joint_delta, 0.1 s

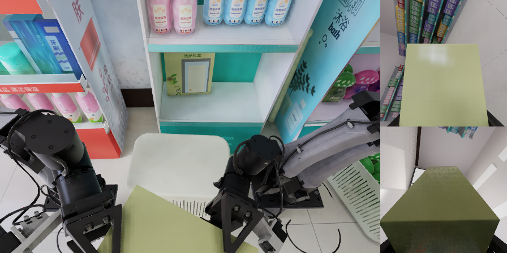R joints 99 68 23 63 -58 -91, -190 -55 301, -91 37 18, 6 -31 95, 91. L joints -118 46 51 -15 34 76, -217 108 357, -88 -45 -17, -2 37 -93, 74. Camera -245 -2 724, 59 -2 -81, -2 -100 2

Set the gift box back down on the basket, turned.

R526528533480538475501 L500498495553503501463
